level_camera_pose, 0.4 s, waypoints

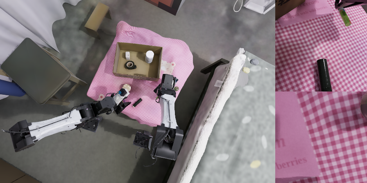R 164 892 134, 12 98 17, 73 3 -69, 13. L -58 804 74, 73 62 29, 54 -25 -80, 40. Camera 930, 0 99 16, 100 0 0
R541723284512598517573503431013 L486701268573562529554475420040

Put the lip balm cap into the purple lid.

R517713269489599492535496406000 L488700259583548528542477412039
